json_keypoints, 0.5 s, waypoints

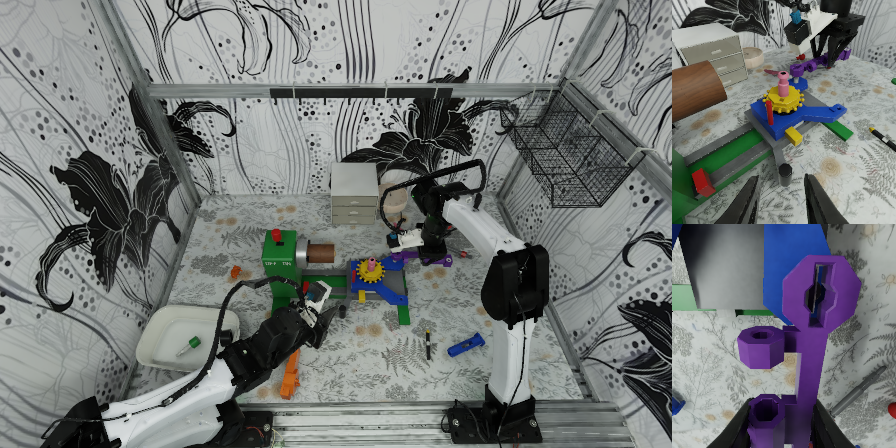R 391 -196 123, 0 0 -100, 100 -3 0, 42. L 222 76 168, 71 -60 -37, -64 -76 0, 31. Camera -125 60 884, 64 -1 -77, -1 -100 0
{"right": {"points": [391.2, -195.3, 243.3, 360.4, -194.8, 123.2, 422.5, -196.5, 123.3]}, "left": {"points": [136.7, 147.6, 212.2, 205.6, 56.1, 168.3, 238.4, 95.1, 168.2]}}

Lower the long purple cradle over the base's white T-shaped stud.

{"right": {"points": [390.1, -194.6, 242.1, 367.7, -194.1, 121.8, 415.2, -195.5, 122.4]}, "left": {"points": [136.6, 147.5, 212.1, 205.9, 56.4, 168.3, 238.1, 94.8, 168.2]}}
